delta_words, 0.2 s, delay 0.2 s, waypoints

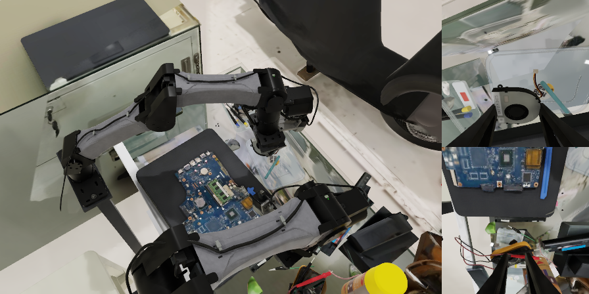R 139 739 201, -7 99 7, 79 1 61, 28. L 129 836 519, 6 100 2, 29 0 -96, 63. Camera 872, 0 85 52, 100 0 0

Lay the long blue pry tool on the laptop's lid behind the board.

R tipaway 0 close 1 L right 4 down 11 tipright 1 close 10
